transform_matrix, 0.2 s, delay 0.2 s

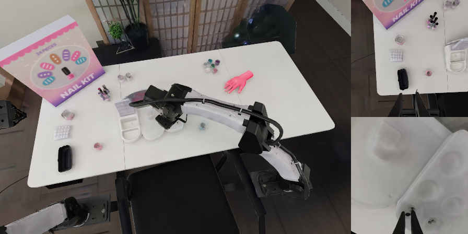R 309 33 60, 14 12 -98, 64 -77 0, 6. L 275 449 311, 45 1 -89, -1 -100 -1, 15. Camera 14 39 724, 43 -6 -90, -14 -99 0
right matrix: 0.752 0.643 0.143 0.309 0.632 -0.766 0.118 0.033 0.185 0.002 -0.983 0.060; gripper: 0.006
left matrix: 0.894 -0.008 0.448 0.275 -0.011 -1.000 0.005 0.449 0.448 -0.010 -0.894 0.311; gripper: 0.015

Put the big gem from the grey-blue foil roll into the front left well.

right matrix: 0.755 0.644 0.123 0.306 0.636 -0.765 0.097 0.025 0.157 0.005 -0.988 0.056; gripper: 0.021
